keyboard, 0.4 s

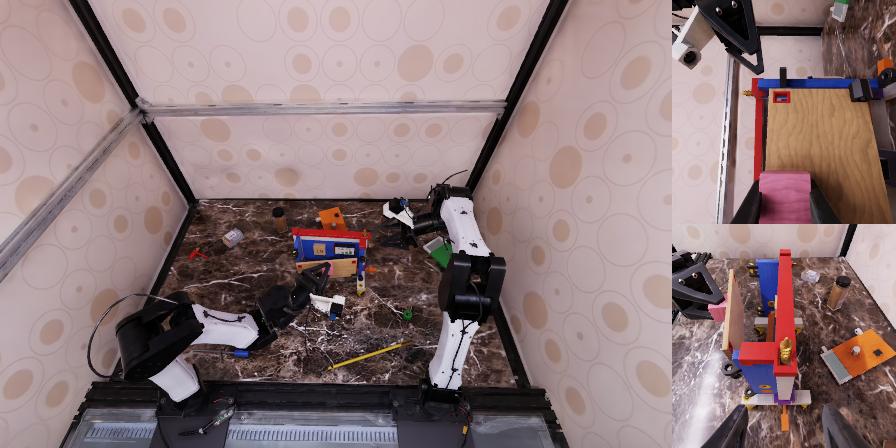R 131 656 509, -87 49 8, 9 0 100, 52. L -36 701 418, 63 2 78, -1 100 -2, 30. Camera 885, -1 77 64, 100 1 0

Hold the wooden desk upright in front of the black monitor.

R> x1 L> x30
